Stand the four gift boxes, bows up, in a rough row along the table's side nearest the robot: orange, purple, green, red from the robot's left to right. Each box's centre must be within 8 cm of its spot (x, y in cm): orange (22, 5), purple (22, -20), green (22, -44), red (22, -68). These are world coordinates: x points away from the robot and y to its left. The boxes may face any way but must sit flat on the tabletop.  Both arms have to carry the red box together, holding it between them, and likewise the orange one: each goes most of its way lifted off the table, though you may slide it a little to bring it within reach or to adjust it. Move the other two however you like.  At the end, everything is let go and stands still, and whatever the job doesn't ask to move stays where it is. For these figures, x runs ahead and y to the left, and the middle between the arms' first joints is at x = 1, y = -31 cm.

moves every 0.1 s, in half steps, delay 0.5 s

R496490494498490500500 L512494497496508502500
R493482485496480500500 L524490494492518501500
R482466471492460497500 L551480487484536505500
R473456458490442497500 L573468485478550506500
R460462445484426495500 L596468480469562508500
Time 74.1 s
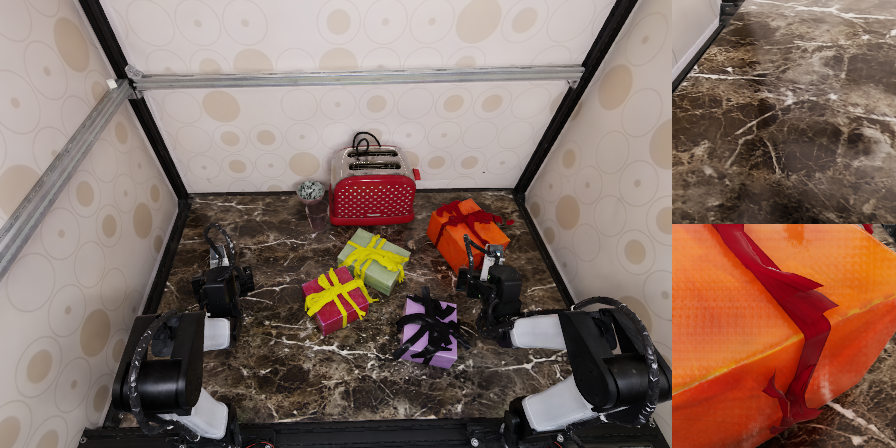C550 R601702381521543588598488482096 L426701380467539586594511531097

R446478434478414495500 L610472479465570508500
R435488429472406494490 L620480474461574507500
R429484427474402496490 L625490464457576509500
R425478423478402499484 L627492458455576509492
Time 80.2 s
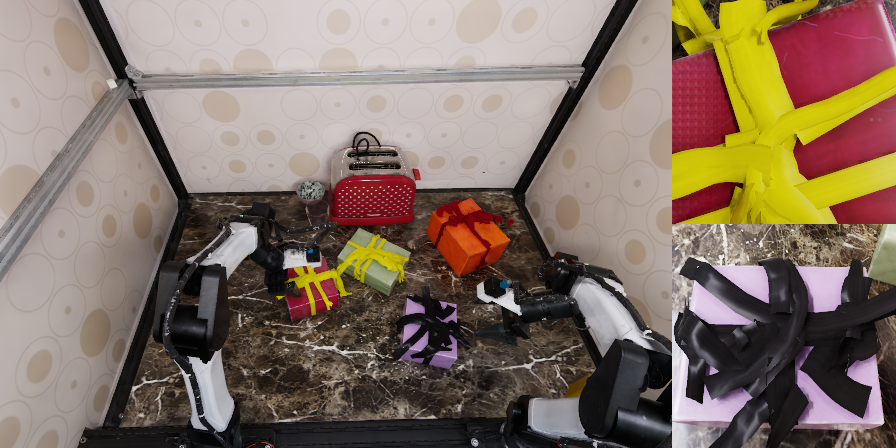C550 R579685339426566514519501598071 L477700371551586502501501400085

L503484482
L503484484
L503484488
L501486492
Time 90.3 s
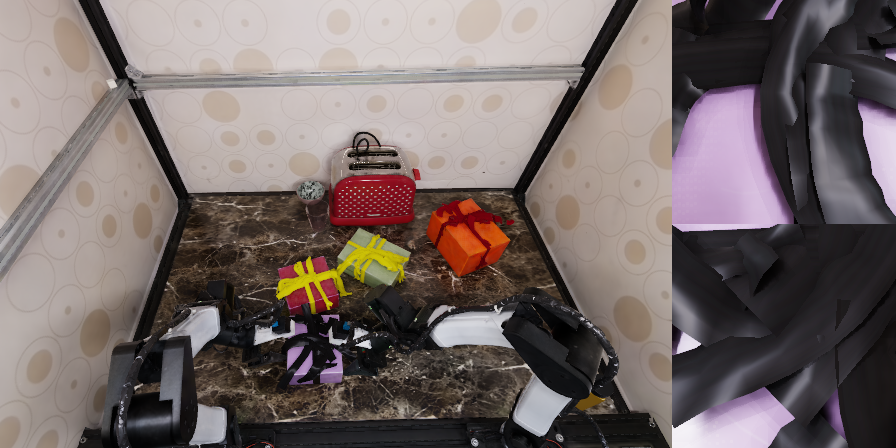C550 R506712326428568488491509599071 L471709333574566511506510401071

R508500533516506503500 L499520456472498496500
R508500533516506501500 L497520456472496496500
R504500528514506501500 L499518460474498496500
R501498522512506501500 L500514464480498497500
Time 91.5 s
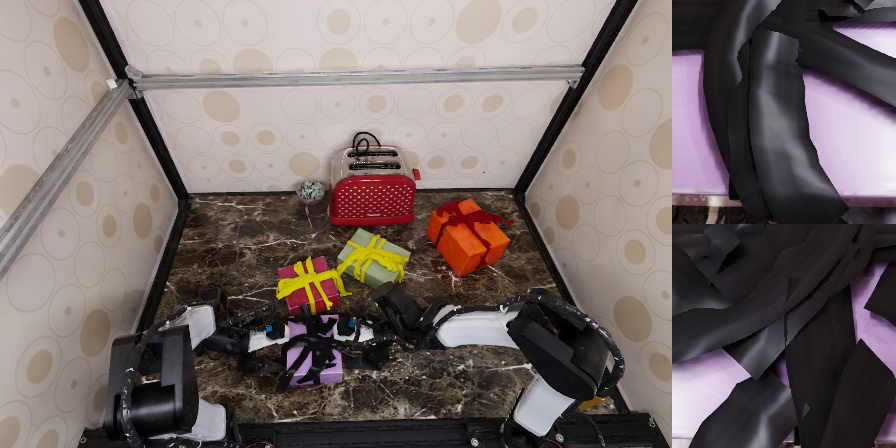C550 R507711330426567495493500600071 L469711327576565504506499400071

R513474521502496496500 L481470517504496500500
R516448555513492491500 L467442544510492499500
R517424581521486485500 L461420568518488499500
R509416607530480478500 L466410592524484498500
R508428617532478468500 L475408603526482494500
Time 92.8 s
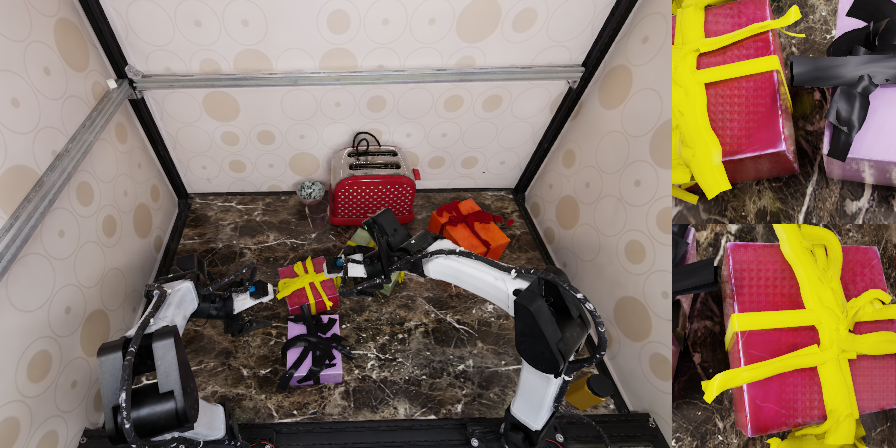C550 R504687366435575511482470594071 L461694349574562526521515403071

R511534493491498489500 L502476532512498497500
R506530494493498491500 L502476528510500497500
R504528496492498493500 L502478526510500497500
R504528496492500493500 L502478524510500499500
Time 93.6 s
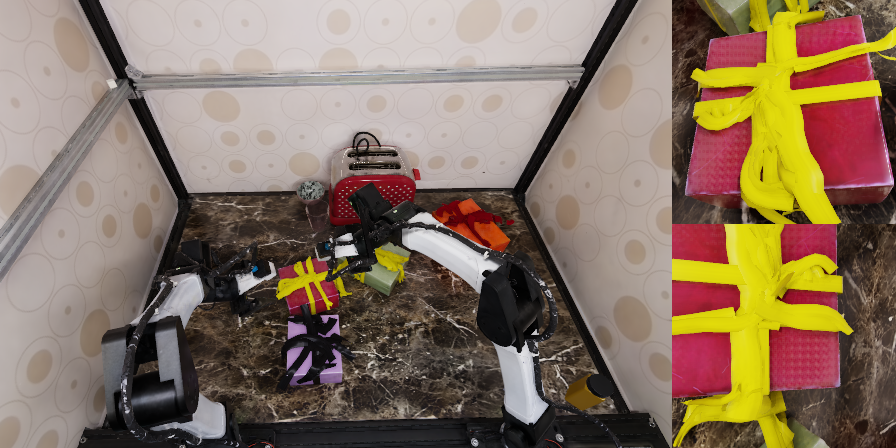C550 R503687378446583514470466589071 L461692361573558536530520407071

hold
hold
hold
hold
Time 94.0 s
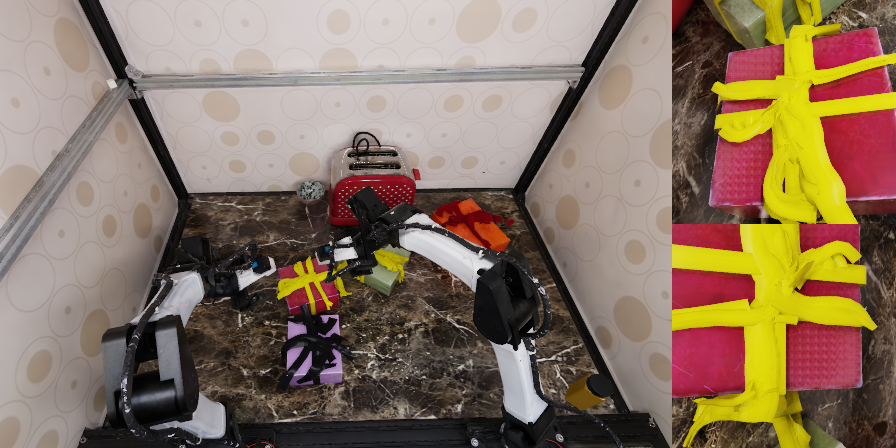C550 R504690378448585511469469590071 L462690364573556539531523408071

R500522502 L500524502
R500546504 L500546504
R500578504502500500500 L500578504
R500604504504500500500 L502604498498502500500
R492606503 L508604499
R482596505508500503500 L514594505
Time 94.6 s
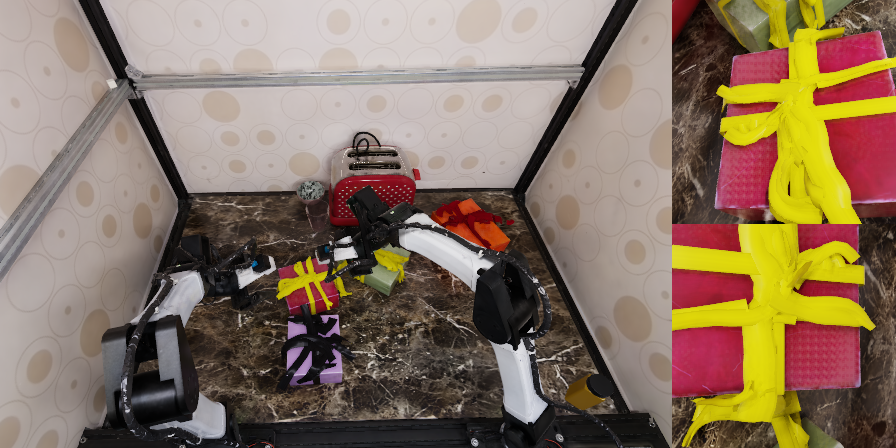C550 R504690378448584511469469590071 L462690364573556539531524408071

R472564506510500505500 L519566509508500503500
R468542502510500505500 L521548511508500503500
R459518491508498507500 L523526512508498503500
R455508483504498506500 L523514510506498500500
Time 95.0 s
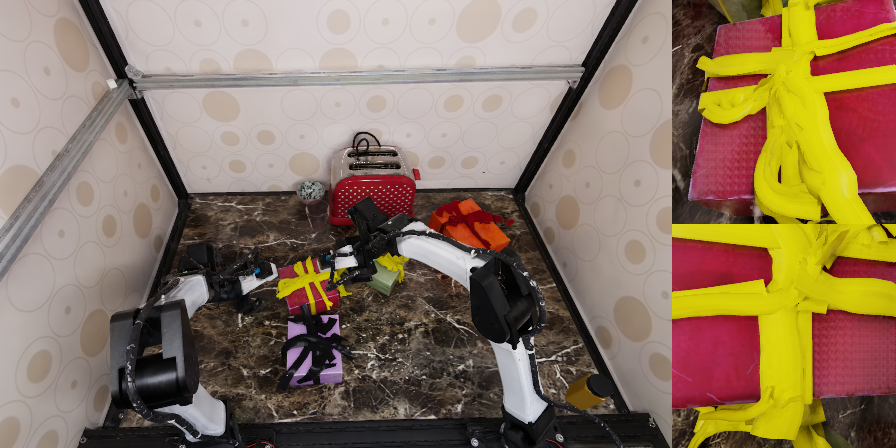C550 R504701378448585511469470590071 L462701365574556538531522407071

R461502479499496508500 L518506503
R460494475497494510500 L514500501502500500500
R458472473497492512500 L510482497
R458454473499492512500 L508464497
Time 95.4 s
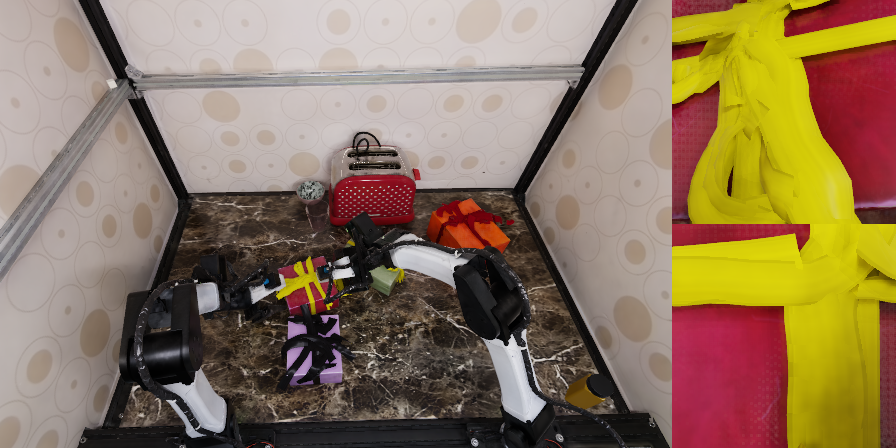C550 R502711379448584513469467589071 L466710366575555537529524407071

R462440475499492510500 L508448497
R465428480499492510500 L506436498
R467432478499492510500 L506446498
R470442474499492510500 L506462496
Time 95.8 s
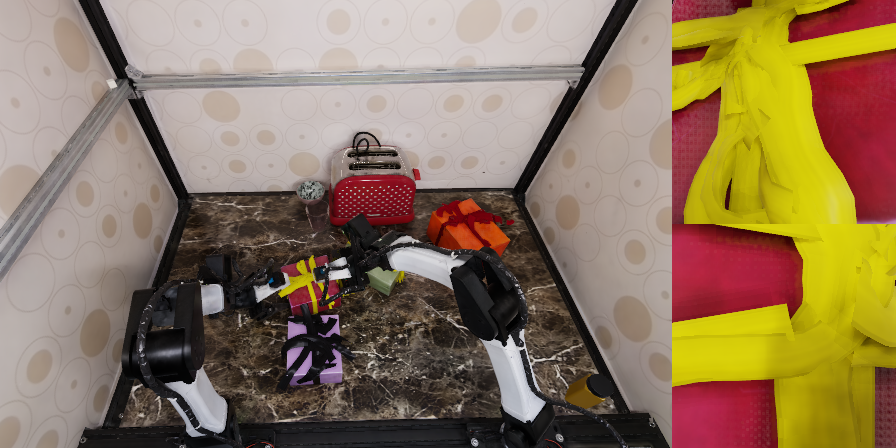C550 R501711380448584516471465589071 L468711367575554539530525408071

R470454472499492512500 L506480494
R470458472499492512500 L506484494
R468458474501492512500 L506484498
R468458476501492512500 L506484498
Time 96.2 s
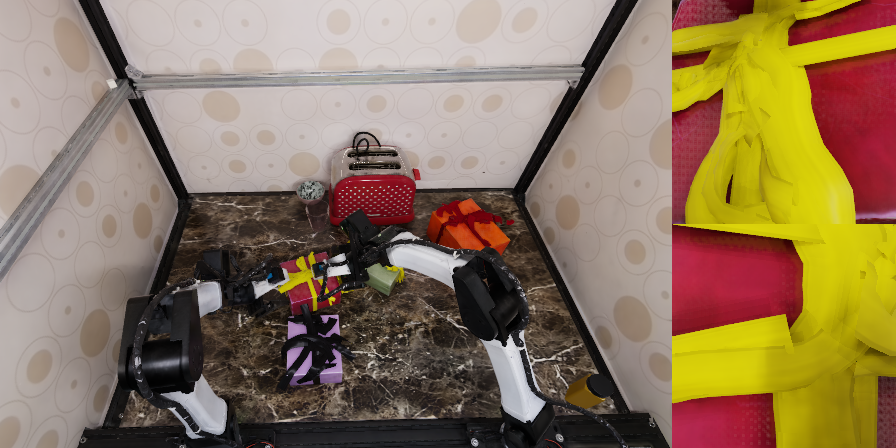C550 R501708380449585516471466589071 L467705368575554539530525408071

R467456478501492514500 L506482500
R467456478501492514500 L506482500506502500500
R469458480501492512500 L506484502506502500500
R471460480501494512500 L504488502
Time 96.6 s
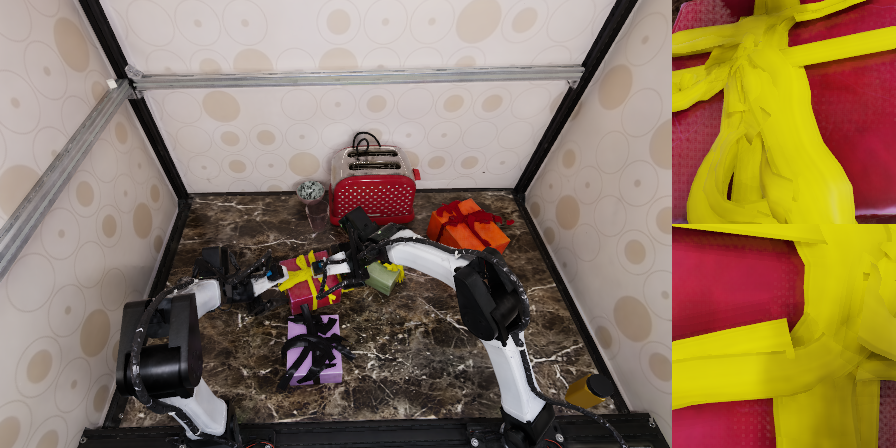C550 R501707380450585515470467590071 L467703367575555538530524408071

R473470482501494512500 L504494502
R473478484501494510500 L504498502
R475486486499492510500 L504498500
R475492486499494508500 L506498500
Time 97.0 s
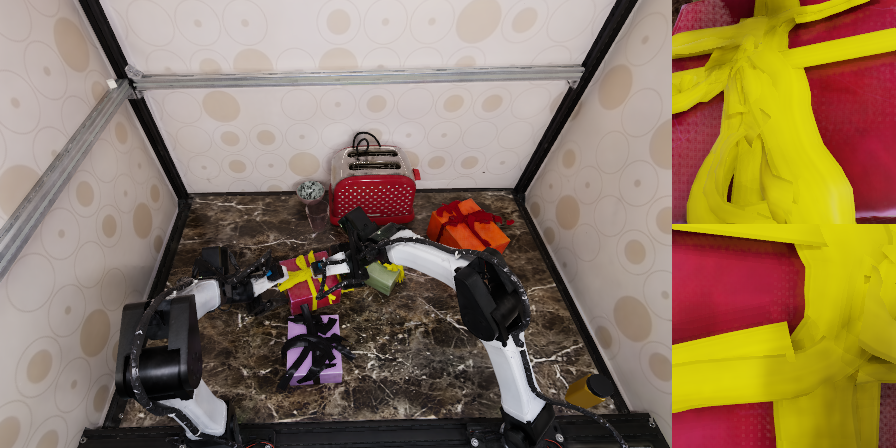C550 R500706379450585515470467590071 L468702367575554538530524408071

R475492486499494508500 L506498500
R475492486499494508500 L506498500
R475492486499494508500 L506498500
R475492486499494508500 L506498500
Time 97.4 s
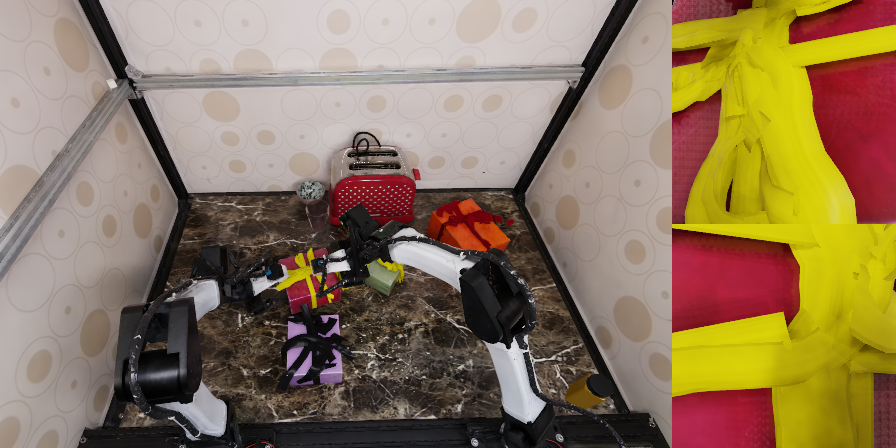C550 R500702379449585516471466589071 L467701367574554539530525408071

R477492486499494508500 L506498500
R477492486499494508500 L506498500
R477492486499494508500 L506498500
R477492486499494508500 L506496500
R477492486499494508500 L506496500
R479474483499494510500 L516480499502506498500
R484456477499494512500 L528460500502508496500
R506428470499498514500 L556434498504516494500
R527408464499502516500 L580414497505522490500
R561410456497508516500 L615412492503528488500
R583422452497514516500 L637420487501532488500
R602456447495518514500 L656446480497536488500
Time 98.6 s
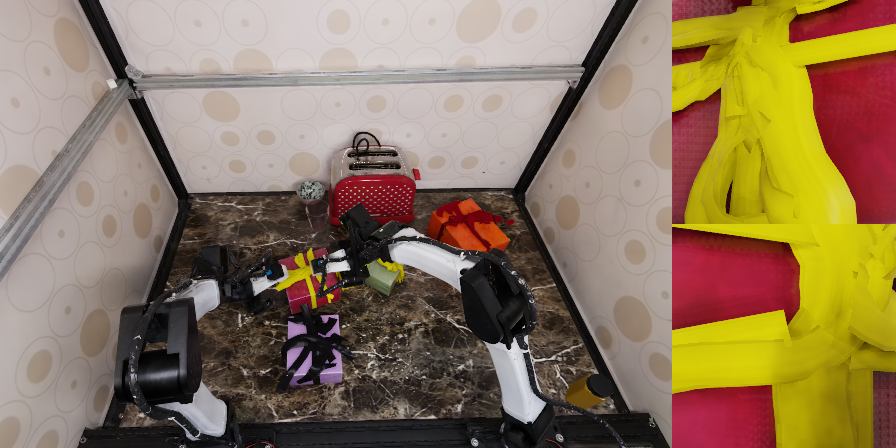C550 R500702379449585516471466589071 L467701367574555539530525408071

R608482451495522514500 L664466479497538488500
R611502455497524512500 L668484481497538486500
R613510462499524512500 L669494485497540486500
R616510468503524512500 L673494486499540486500
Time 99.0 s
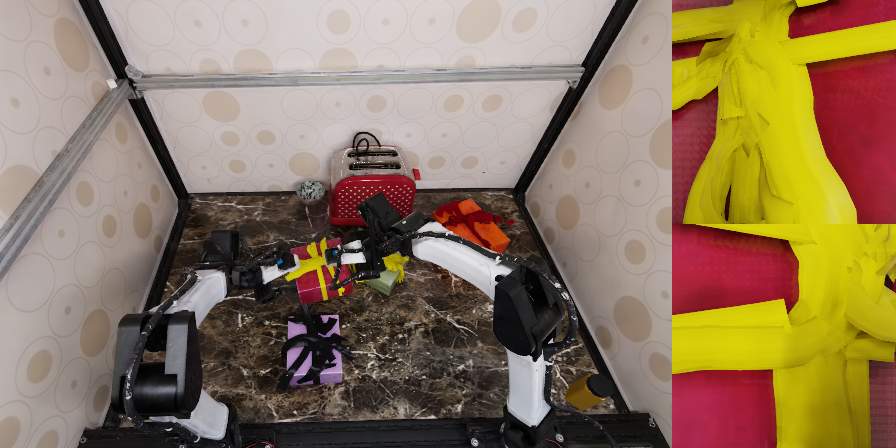C550 R512687376449583522478463590071 L478689368577554534521529407071

R618504472505524510500 L675488486501538484500
R620504470507524511500 L678488480501538484500
R620506468505522510500 L680490474501538482500
R625516462503522510500 L683498468499540484500
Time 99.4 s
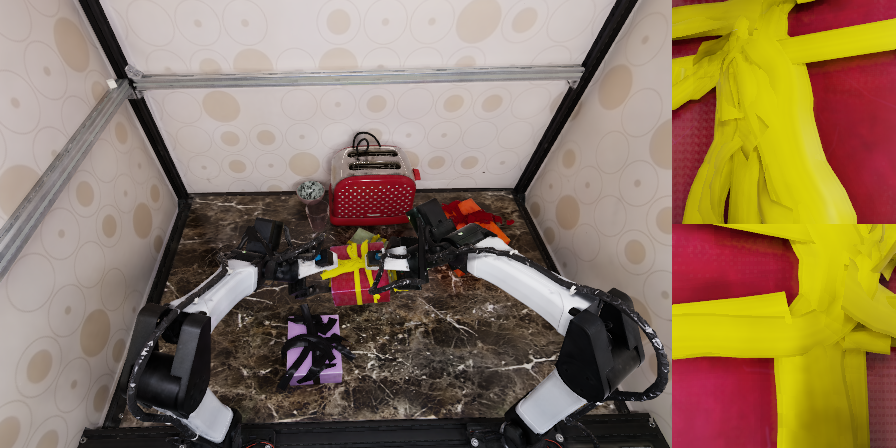C550 R536682366453583528495465594071 L501685364582554518504526404071

R623524458501522510500 L681504460497540484500
R622536452499522512500 L680516452495542486500
R618546446497520512500 L678526442491542485500
R614556440495520516500 L675536434489542487500
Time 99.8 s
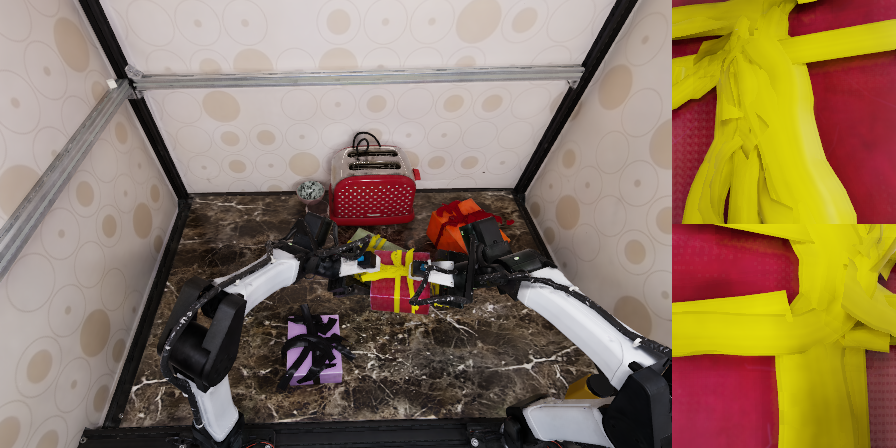C550 R560681358459583538513464592071 L526685363585552502486526405071

R607564433493518518500 L669544425487544489500
R591572434493514520500 L654552420485542491500
R573574435493510520500 L640558417484540493500
R540582445495502522500 L606572421484534495500
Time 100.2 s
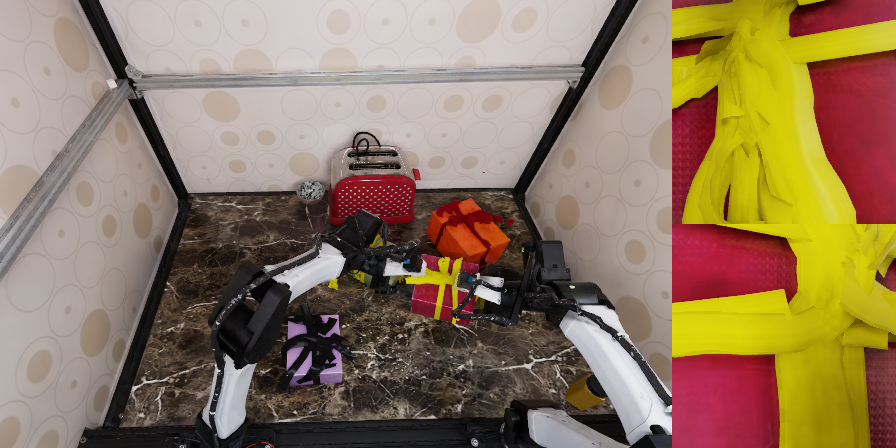C550 R585683350469582548530460587071 L552687361586550488471530409071

R515590453494498526500 L579584427484530497500
R486590467496494528500 L548588437486522499500
R471586478496494528500 L532586446488518497500
R469572484496496524500 L519576455490514497500
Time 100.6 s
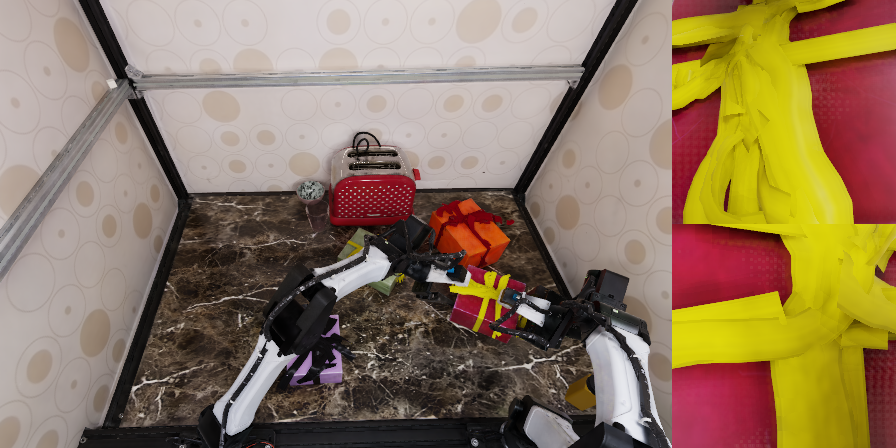C550 R609690341480582554545459579071 L577692358585547474457531415071

R473564484497498522500 L517570461492512497500
R477556478493500520500 L510570469492510499500
R480550475491502517500 L504572476492506503500
R490540465489502515500 L491564481492506503500
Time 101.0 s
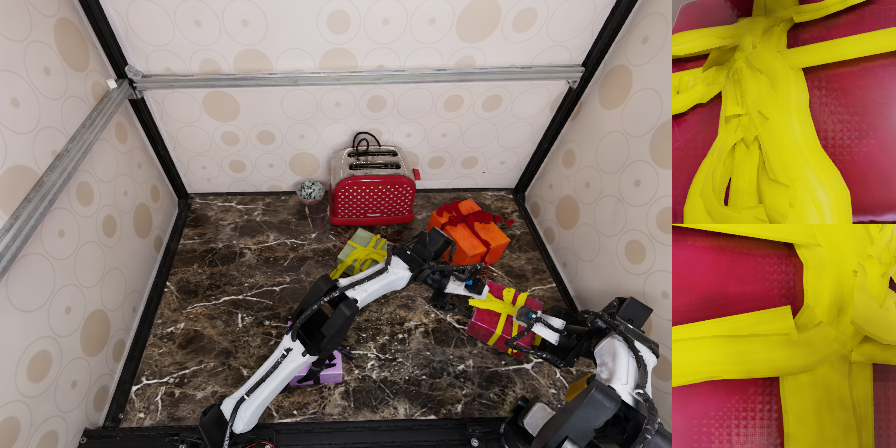C550 R618701337482583553547460578071 L587702354582545466451529418071

R499532458487502515500 L481556489492504503500
R499528456487502517500 L479550491492504505500
R499526456485504515500 L478540497492504505500
R499524462483504513500 L484528501496502504500
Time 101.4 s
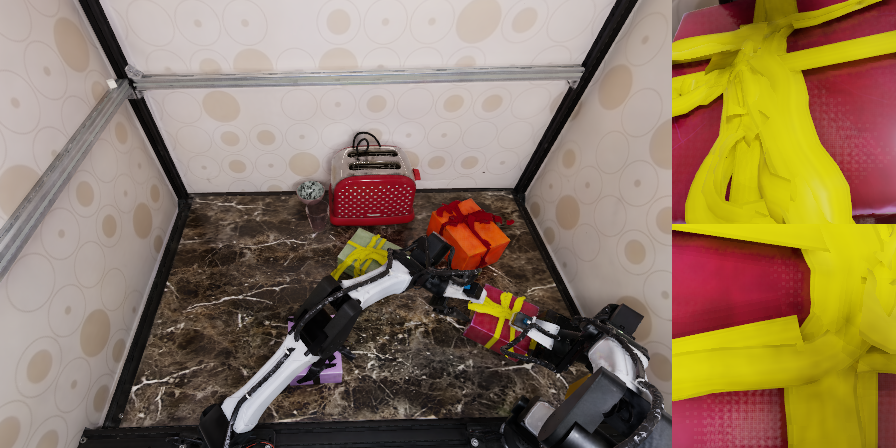C550 R619707338482582555546458578071 L588706354583545466451529418071

R499526462481506511500 L484530505496500504500
R497530462481506511500 L483530507496500504500
R497532462479508511500 L485530507496500506500
R499532462479508511500 L485530507496498506500
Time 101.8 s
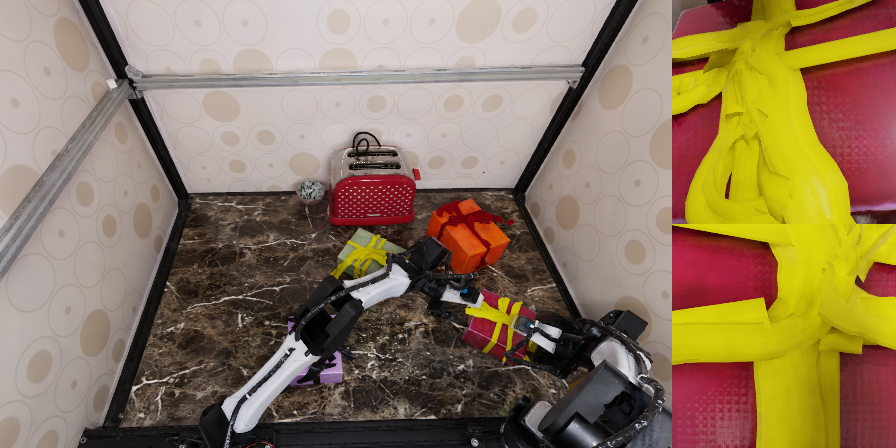C550 R619707336480580556546457578071 L587710353582545464449527418071

R499532462479508511500 L485530509498498506500
R498528466481506509500 L485530509
R496522474486504505500 L487530507498498506500
R499516482488502499500 L490530503496498506500
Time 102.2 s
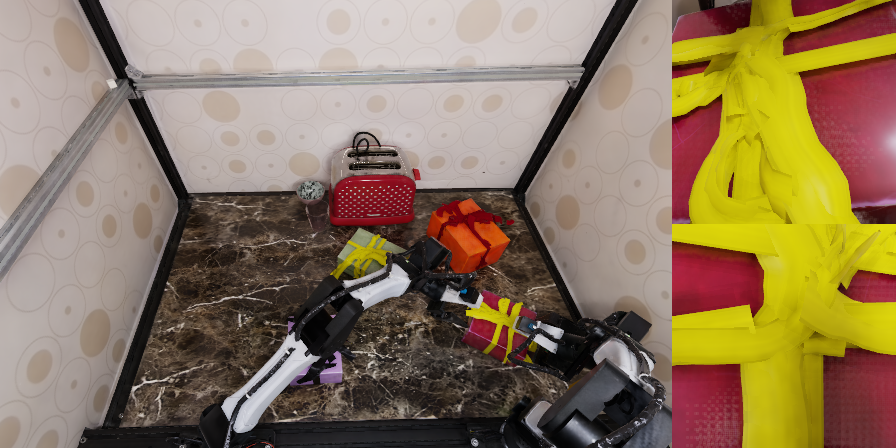C550 R619706337478579557545456578071 L587709352582544463448527419071

R501512486492502497500 L492526505496498506500
R501510490494502498500 L492524505498498506500
R500508494 L494520506
R500504496 L496510506
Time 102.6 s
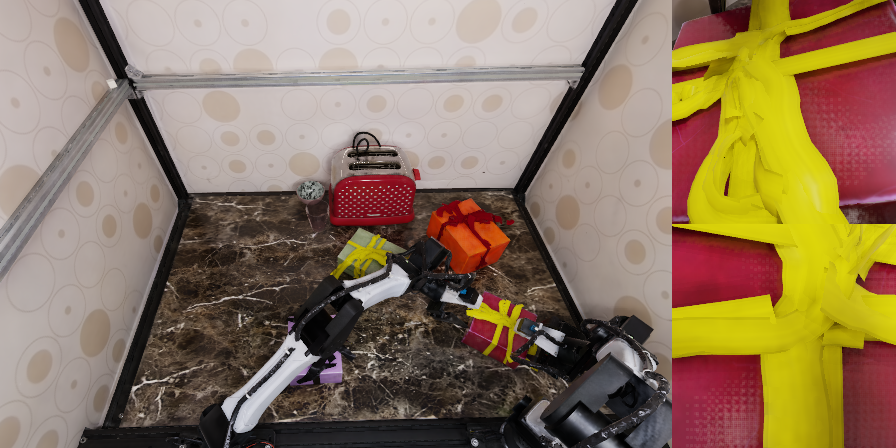C550 R619708334476580554549462578071 L587710352581544462448527419071

R500502500 L500502504
hold
hold
hold
